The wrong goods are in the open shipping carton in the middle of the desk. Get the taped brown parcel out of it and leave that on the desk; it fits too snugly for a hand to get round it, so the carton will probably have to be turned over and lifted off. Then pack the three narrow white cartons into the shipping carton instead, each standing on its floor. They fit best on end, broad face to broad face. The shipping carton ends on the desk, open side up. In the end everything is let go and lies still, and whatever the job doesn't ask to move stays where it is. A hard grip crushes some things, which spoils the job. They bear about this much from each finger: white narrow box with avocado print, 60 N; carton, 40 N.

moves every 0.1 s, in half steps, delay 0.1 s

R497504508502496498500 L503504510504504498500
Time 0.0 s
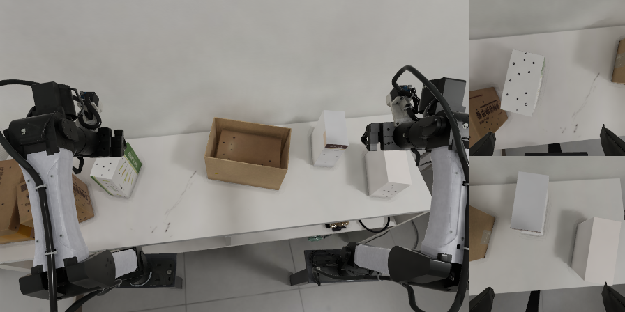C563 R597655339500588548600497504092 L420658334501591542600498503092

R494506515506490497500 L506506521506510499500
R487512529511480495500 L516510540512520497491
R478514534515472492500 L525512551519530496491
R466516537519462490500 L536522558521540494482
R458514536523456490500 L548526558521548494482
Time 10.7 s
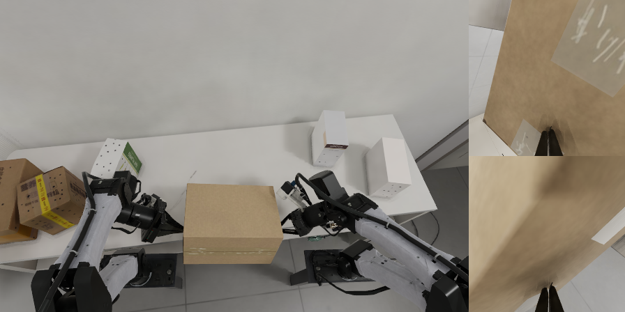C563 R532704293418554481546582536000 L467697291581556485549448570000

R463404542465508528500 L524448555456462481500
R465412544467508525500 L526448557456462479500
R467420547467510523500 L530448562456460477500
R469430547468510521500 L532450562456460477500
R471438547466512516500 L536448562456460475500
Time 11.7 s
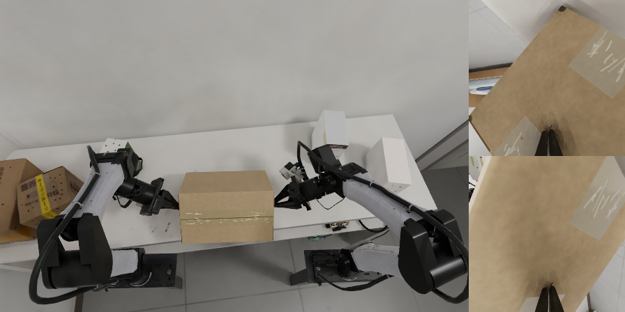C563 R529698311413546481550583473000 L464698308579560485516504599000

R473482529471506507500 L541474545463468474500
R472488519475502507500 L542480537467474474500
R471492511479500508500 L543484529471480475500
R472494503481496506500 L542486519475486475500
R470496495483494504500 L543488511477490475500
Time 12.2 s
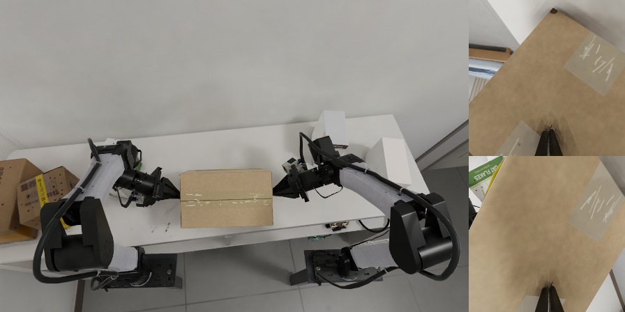C563 R529699318412544484547577456000 L464699315581558489499519598000

R471498491485492506500 L542490507479492476500
R471500487485490504500 L542492503478494478500
R471502485485490504500 L542494501478494480500
R469502485485490504500 L542494499478496480500
R472482479487488505500 L541474492482498482500
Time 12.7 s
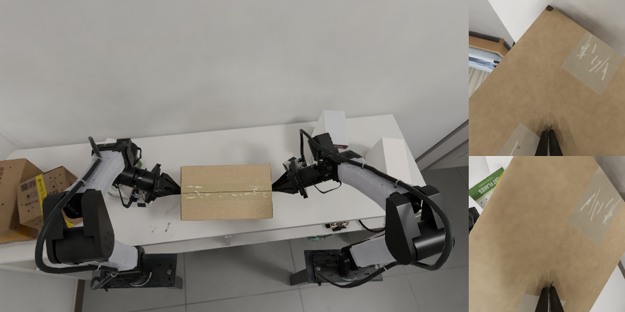C563 R529700321411544485545572448000 L464700319583556492491527596000

R473462475490486503500 L539454488484500482500
R472426477496486504500 L536418486490496481500
R471390489505488509500 L531384489494490479500
R469352505514490518500 L530352501503480474500
R469328507520490522500 L529340507507474471500
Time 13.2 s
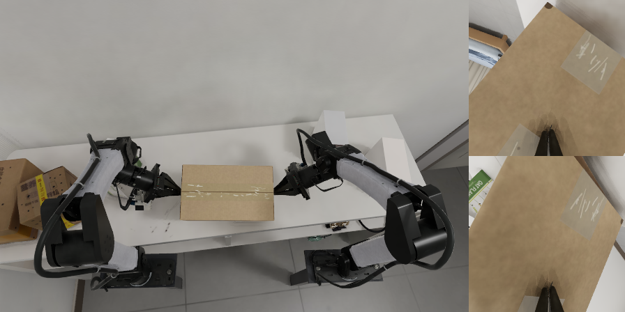C563 R530695318416550478552559438000 L464692316582557491486536592000

R467360505519490526500 L529376507505480468500
R468362501519492528500 L527376507504478466500
R469356493513492526500 L528368503500476464500
R469350491513492526500 L528364501504476464500
R469360489515494526500 L528372499506480466500
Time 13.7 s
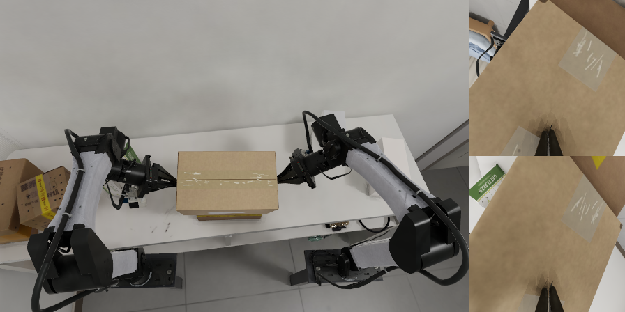C563 R530677320417552481551560439000 L464675317584554504473534590000

R469394485511492525500 L528404497501488468500
R470416483509490525500 L529426495499494470500
R470430481509486525500 L529440493501498470500
R470432481509486527500 L529442493503500472500
R468430480511486527500 L527444493505500472500
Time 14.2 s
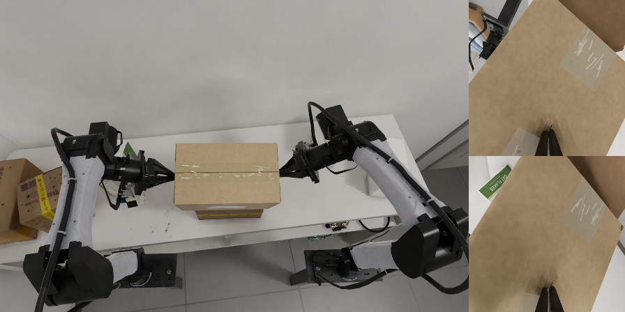C563 R530673321417553484550560438000 L464670318585553509469536588000

R468432480511486527500 L527444493505500472500
R468432480511486527500 L527444493505502472500
R470432481511486527500 L527446493507502473500
R470432481511484527500 L527446493507502475500
R470432481511484527500 L527446493507502475500
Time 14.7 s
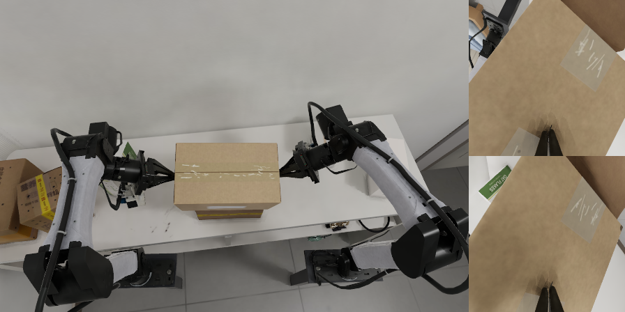C563 R530673321417553484550560438000 L464670318585552509468537587000

R470430483513484528500 L527446493507502475500
R468432482513486528500 L527446493507502475500
R468432482513486528500 L527446493507502475500
R468422480517486528500 L527436491513504475500
R468412476523488529500 L527426489519504476500
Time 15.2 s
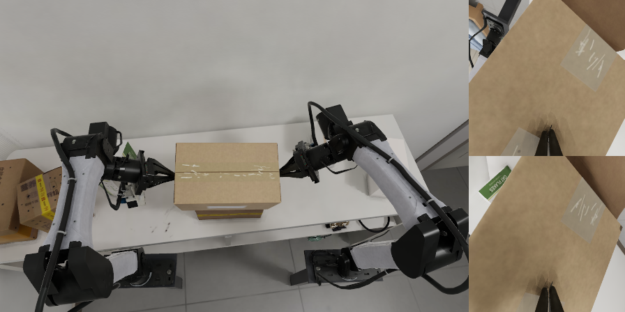C563 R530673321417553484550560438000 L464669318585552509468537587000

R469400472535490528500 L526414487531508475500
R471394467541492527500 L526408483541510476500
R472404461546490525500 L526414481551516477500
R474422459544490525500 L528420481556518480500
R474448459542486523500 L530428485558522480500
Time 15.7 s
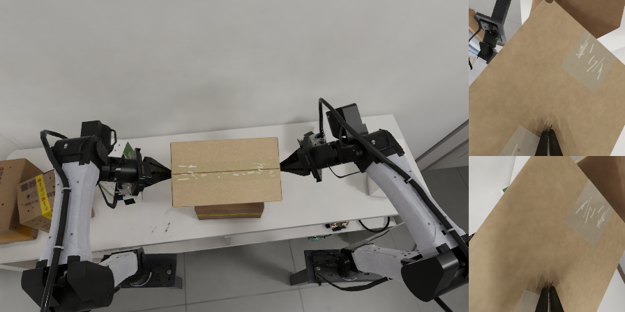C563 R529663322415553502546576454000 L463664317584551515470522593000

R476466459538484518500 L532434485560526482500
R478476463538484516500 L532440487560528482500
R480480466540482516500 L534444488562532485500
R479482468543482515500 L536450486560534484500
R481486472543482515500 L536454484560536486500
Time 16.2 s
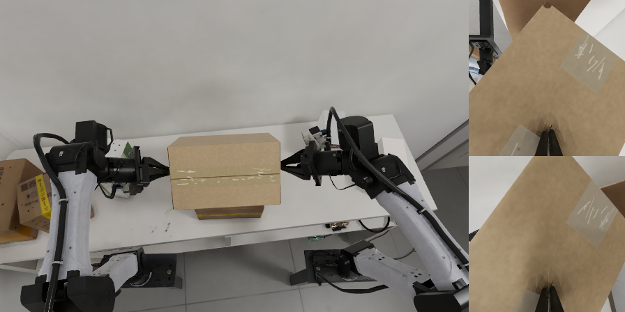C563 R529660322413545519541588478000 L463661318583551521480491598000

R483488474545480513500 L538458484558538486500
R482490476545480513500 L540462482558538488500
R484490478547478511500 L540466482558538488500
R484490478547476511500 L540468480555540490500
R484490480547474509500 L540470480555540490500
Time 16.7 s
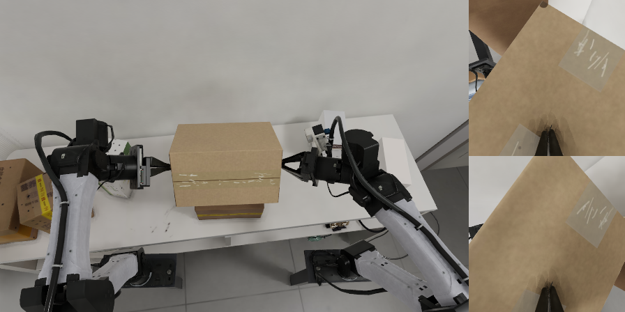C563 R530662325412534532538593504000 L464661321583550525497460591000

R484492480549474507500 L542472482555542490500
R484492480552470506500 L542476482555542492500
R484494480552468502500 L542476482555542492500
R484496480555464498500 L542480482555542494500
R482500480555462496500 L540482484555542494500
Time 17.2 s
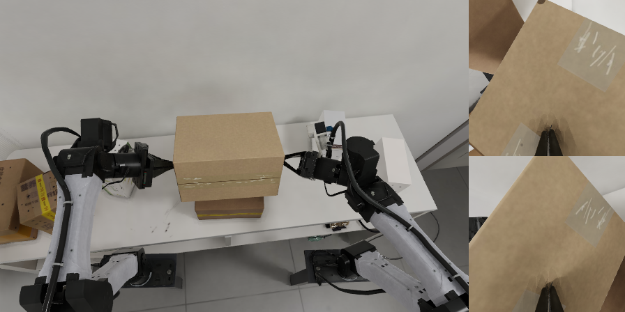C563 R531664329411524539538587532000 L465663324583549526515435574000

R480502480555460494500 L540486484555542496500
R478502478555458492500 L538488488555540496500
R478500478557456490500 L537488490555540498500
R478498478560456488500 L537488490552540500500
R478494478562456489500 L537486492552540500500
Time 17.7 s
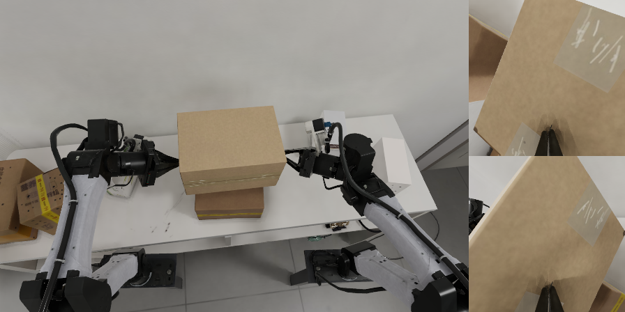C563 R532669336411522539543567560000 L467666327583548528533417545000

R476490477561456491500 L537488496552540500500
R476484479561456491500 L534490498552540502500
R476478481563456491500 L534492500550540503500
R476470483565456491500 L534490502552540504500
R475458487569456491500 L534488506552540506500
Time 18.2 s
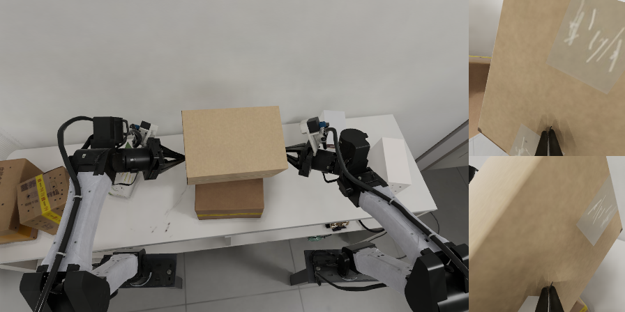C563 R533674340410524537544545578000 L468667331584547528544412516000

R475448491571456494500 L533488508554540506500
R474440495575456494500 L533486510556540506500
R472440495575456494500 L533482514558540506500
R473444493575456494500 L535480516558540506500
R472446495573456494500 L536478518558538506500
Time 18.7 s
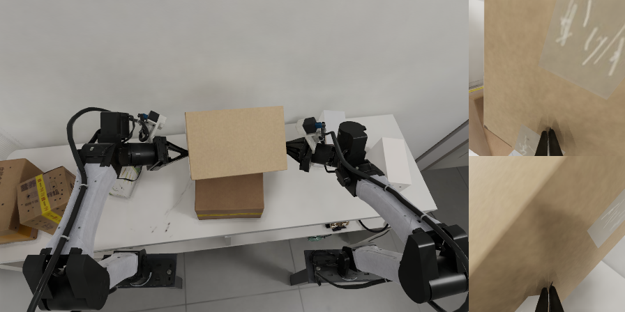C563 R534676347410524536539509591000 L470671336584547527553417482000

R472448495573456494500 L536474520560538506500
R472450497573458494500 L538470520560538504500
R472452497573458494500 L542470521562540505500
R472456499571460494500 L544470521562540503500
R472458499571462492500 L546472521560540502500
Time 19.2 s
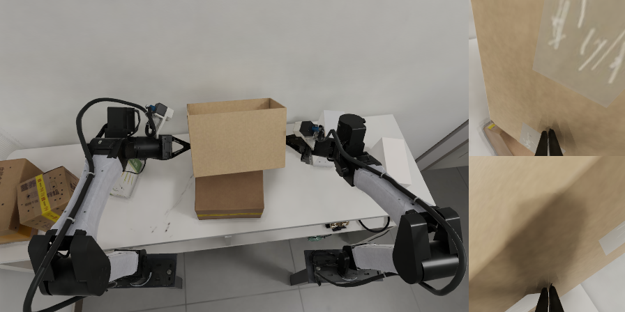C563 R536678354410523536530474592000 L471674345582547531557433452000

R472466499571464492500 L548480519558540502500
R472470501571464492500 L550488520558540502500
R472478501570466489500 L553496516556542502500
R472484501568468487500 L553508510552542502500
R470482501568470487500 L556516506550544503500
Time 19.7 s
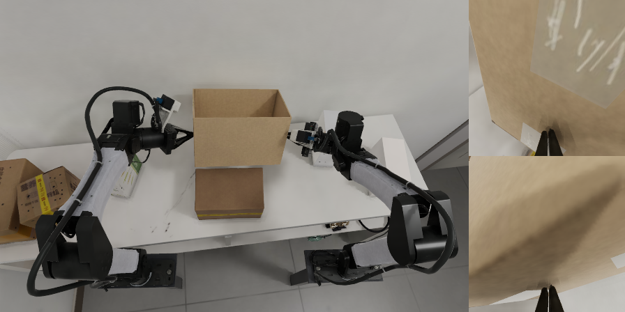C563 R537682360410522538519441579000 L472676356582543538554460426000

R472484501566474485500 L558518500546544503500
R470486499564480483500 L561518497544546503500
R470488495563482479500 L561516493544546501500
R467518486548488481500 L562534485534542498500
R464548480536492484500 L563550477527540493500
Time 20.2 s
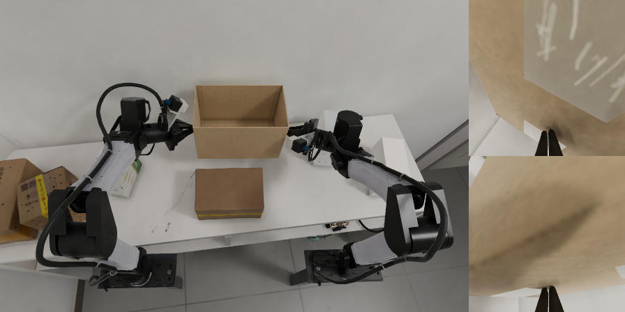C563 R539683365413521545510418556000 L473683364582540539549485414000

R460564476522494486500 L560558468515536492500
R459574473509496489500 L560562462505534488500
R456572475507496491500 L561560460503534486500
R456574475505496494500 L561564458502532486500
R455554473502490496500 L559544454500532486500
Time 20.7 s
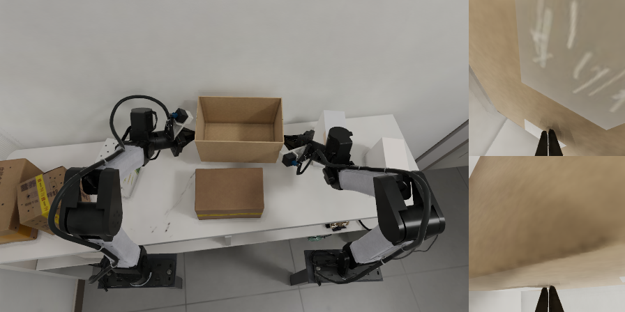C563 R539698365421523557506411545000 L473699368583539540546494411000

R455546473502486498500 L559534452500532486500
R454534475506484501500 L559524456502532486500
R453536473504482502500 L559528454502532486500
R451534469500480502500 L557526454499532488500
R451522469502478502500 L557516454501530488500
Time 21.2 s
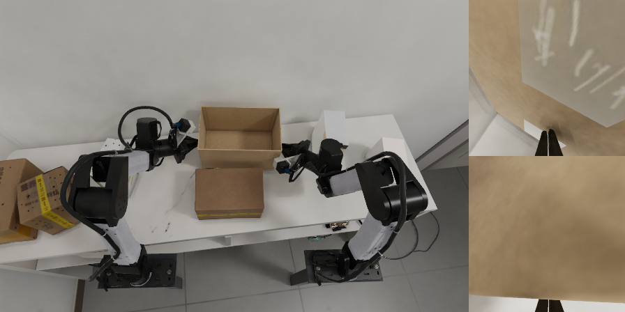C563 R540711366426526562506411545000 L474711368583539539545493411000

R451506471504478504500 L557500456503530486500
R449502470504476504500 L557498456503530486500
R449500470504476504500 L555498458502530486500
R447504468504474504500 L555500456499530488500
R447508466502474504500 L555504454499530488500
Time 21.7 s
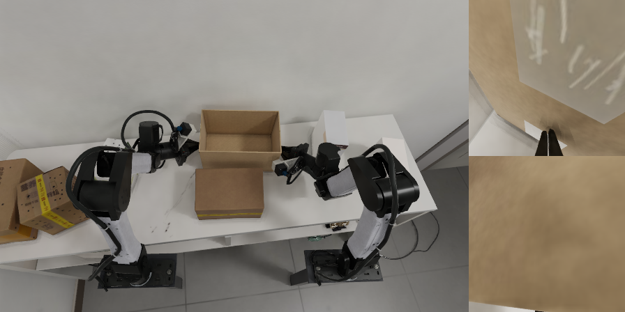C563 R540715366428526565507410544000 L474715368584538539544494411000

R446510464500472504500 L555506456499528488500
R446510464500472504500 L553504455501528488500
R446508462500472504500 L553502453499528488500
R446508462498472504500 L553502453497528490500
R446508460496472504500 L554502451495528489500
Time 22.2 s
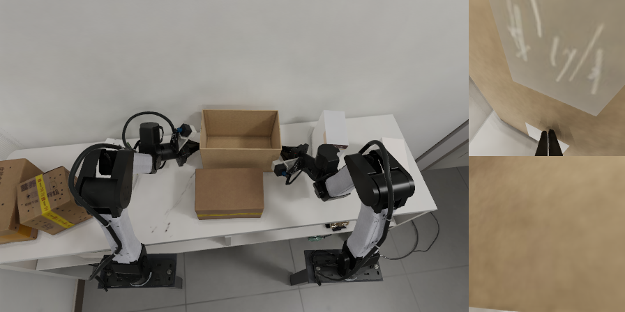C563 R541716367429525566507409542000 L474716368584537539544495410000

R446508460496472504500 L553502453495528489500
R446508460496472504500 L551502453495528489500
R446508460496472504500 L554502451495528489500
R446508460496472504500 L554502451495528489500
R446508460496470504500 L553502453495528489500
R453508467496476504504 L547504457495524491504
R461510472496480502500 L540506462495520493500
R474510481494488499500 L531508469494516495500
R485512488494494499500 L523508474494512497500
R496510496494500497500 L510508481494506499500
R510508501494506495500 L500508486494502501500
R522502500494504495500 L487504487494502503500
R534488504 L475496489
